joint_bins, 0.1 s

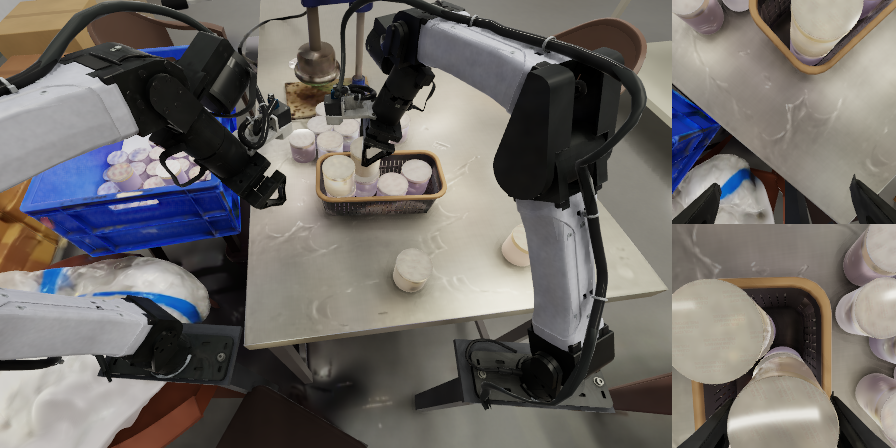R joints 29 131 124 -74 -19 -62, 396 -18 124, -2 37 -93, 100 5 -1, 65. L joints -27 75 65 -60 4 10, 250 160 173, 29 -22 -93, -62 -79 0, 91. Camera -80 -1 562, 55 6 -83, 6 -100 -3

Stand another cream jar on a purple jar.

128 128 128 128 128 128 154 128 128 128 128 128 128 255
